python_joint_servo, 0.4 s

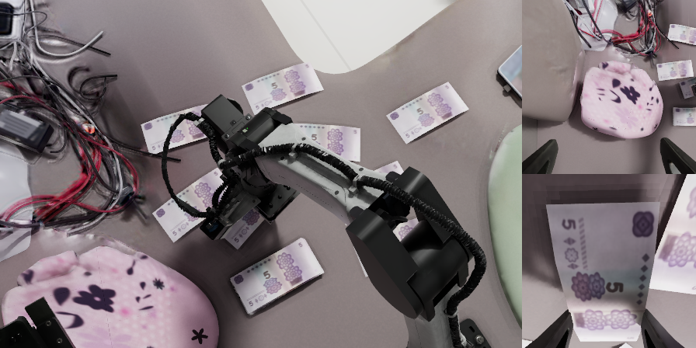R joints 14 116 82 -56 0 -93, 364 -109 30, 2 0 -100, 96 29 2, 62. L joints 13 78 99 -83 7 11, 283 245 305, 48 -2 -88, 1 -100 2, 94. Camera 113 32 950, 29 -17 -94, -50 -87 0
right.servo_j([0.244, 2.020, 1.440, -0.976, 0.003, -1.622])
right.gripper.move(0.062)
left.servo_j([0.227, 1.364, 1.720, -1.445, 0.122, 0.183])
left.gripper.move(0.094)

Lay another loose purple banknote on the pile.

right.servo_j([0.364, 1.651, 1.118, -1.015, -0.001, -1.256])
right.gripper.move(0.057)
